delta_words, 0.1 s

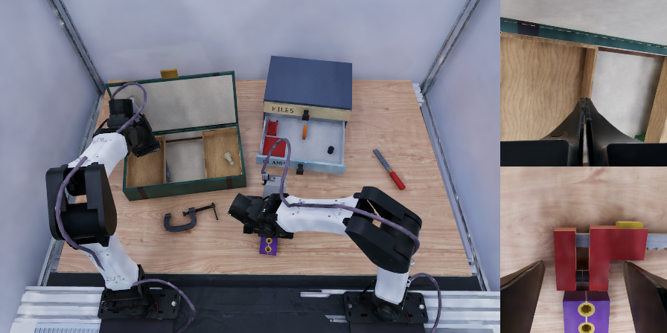R 41 954 385, 8 85 53, 99 -2 -12, 78. L -290 886 613, 10 77 63, 90 -34 27, 0. Camera 974, -1 85 52, 100 1 0

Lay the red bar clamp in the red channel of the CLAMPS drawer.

R right 0 open 1 L right 0
